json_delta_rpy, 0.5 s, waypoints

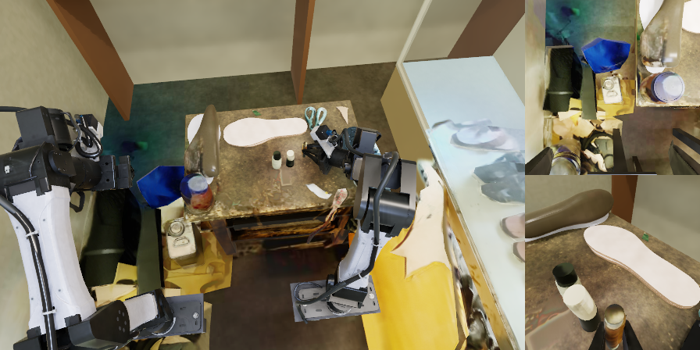R 431 -214 79, 59 73 -34, 78 -62 2, 13. L 270 269 309, 45 -1 -89, 0 -100 1, 92. Camera -83 -43 896, 47 -3 -88, -10 -99 -2

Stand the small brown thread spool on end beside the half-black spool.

{"right": {"position": {"x": -4.5, "y": 5.6, "z": -10.0}, "rotation": {"roll": 1.0, "pitch": 1.3, "yaw": 1.1}, "grip": 0.08}, "left": {"position": {"x": 0.1, "y": 0.0, "z": 0.1}}}
